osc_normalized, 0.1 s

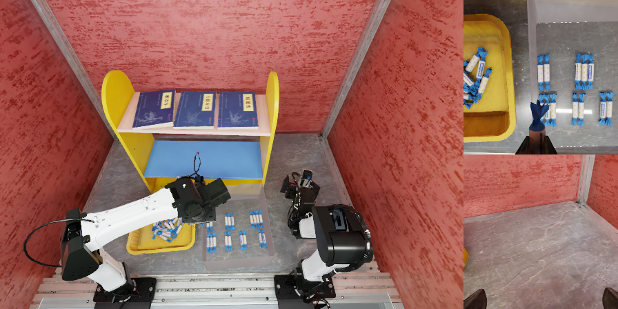R 372 -344 115, 95 -21 -23, -23 -97 -5, 93. L 197 40 178, 30 1 -95, 5 -100 1, 11. Camera -118 -62 887, 63 0 -77, -1 -100 -1

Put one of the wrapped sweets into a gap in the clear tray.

[0.000, 0.000, 0.000, 0.000, 0.000, 0.000, -1.00, -0.011, -0.056, -0.023, 0.000, 0.001, -0.004, 0.85]
